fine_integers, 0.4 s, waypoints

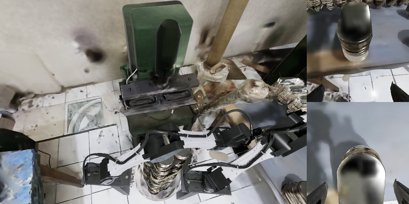R 250 -653 129, 4 -22 -97, -97 -22 1, 91. L 182 -414 101, 20 -83 -52, -97 -23 0, 91. Camera -127 30 842, 56 2 -83, 6 -100 2
24952,-65254,12922,23307,-18529,2527,9067,18201,-41399,10123,18055,-14311,10220,9140

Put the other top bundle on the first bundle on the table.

done
